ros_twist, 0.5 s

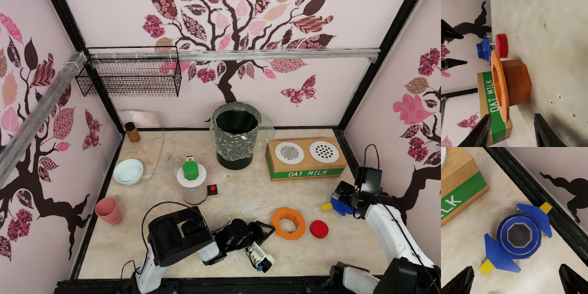R 268 -425 129, 47 -37 -80, -62 -79 1, 91. L 181 -112 49, 31 -88 -35, -11 33 -94, 49. Camera -132 62 905, 65 0 -76, -2 -100 -1

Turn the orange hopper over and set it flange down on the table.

right_twist: {linear: {x: 0.000, y: 0.000, z: 0.000}, angular: {x: 0.00, y: 0.00, z: 0.00}}
right_gripper: {position: 0.091}
left_twist: {linear: {x: 0.007, y: -0.023, z: -0.015}, angular: {x: 0.00, y: -0.01, z: 0.00}}
left_gripper: {position: 0.048}
